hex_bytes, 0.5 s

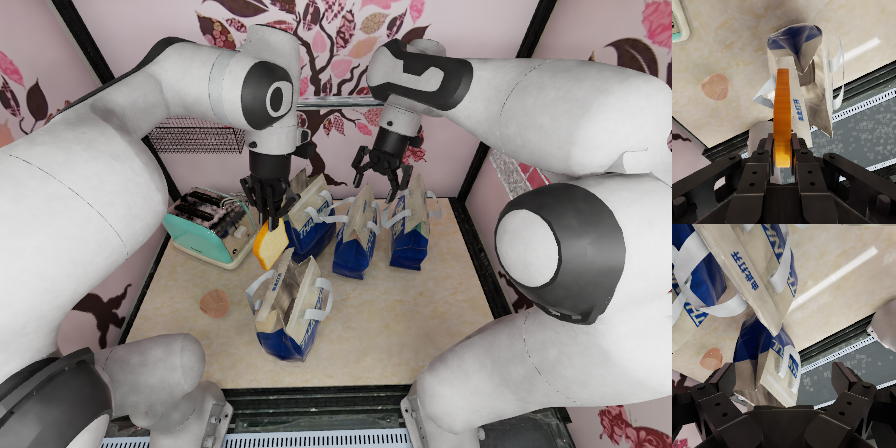R 85 510 535, -30 87 -39, 79 0 -61, 85. L -143 457 401, -15 94 -30, 88 -1 -47, 13. Camera 881, -1 76 65, 100 1 0

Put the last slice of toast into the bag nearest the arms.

80080080080080080001077C9798227687CB6DDFFF
